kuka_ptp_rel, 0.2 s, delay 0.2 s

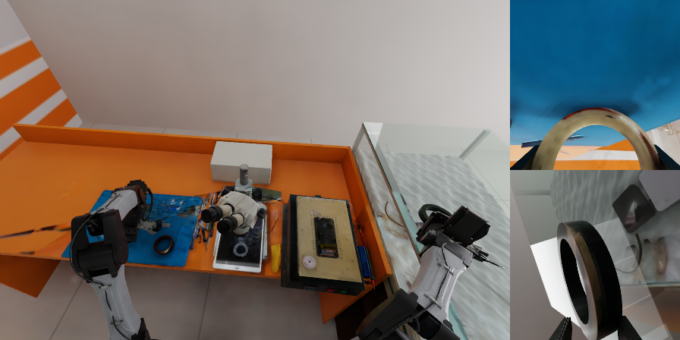R joints -45 94 81 -22 -9 85, 361 -587 253, 68 -47 -56, -45 33 -83, 36. L joints 18 122 89 -57 -32 91, 351 463 42, -17 50 -85, -96 -29 2, 81. Camera -42 -39 875, 68 2 -73, 7 -100 3

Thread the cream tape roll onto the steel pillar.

R: PTP_REL {A1 -0.13, A2 -2.70, A3 2.97, A4 -5.82, A5 -0.31, A6 -0.02}
R: GRIP(36.2)
L: PTP_REL {A1 0.51, A2 -3.72, A3 4.47, A4 -4.61, A5 9.13, A6 -5.81}
L: GRIP(53.4)
